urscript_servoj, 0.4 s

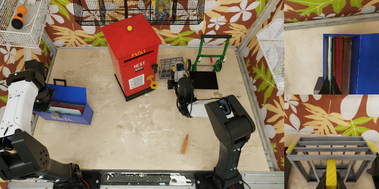R joints 22 118 53 52 12 3, 510 -138 93, 96 16 -23, 16 -99 0, 12. L joints 17 94 83 -72 -19 -66, 289 444 159, 0 34 -94, 99 -12 -4, 4. Camera -5 10 855, 45 2 -89, 1 -100 -2
servoj([0.3773, 2.0632, 0.9265, 0.9140, 0.2124, 0.0506]) # right
rq_move(222) # right
servoj([0.2890, 1.6376, 1.4409, -1.2618, -0.3304, -1.1492]) # left
rq_move(245) # left

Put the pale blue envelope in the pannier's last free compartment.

rq_move(254) # right
servoj([0.3008, 1.6529, 1.3980, -1.2120, -0.2978, -1.1300]) # left
rq_move(255) # left
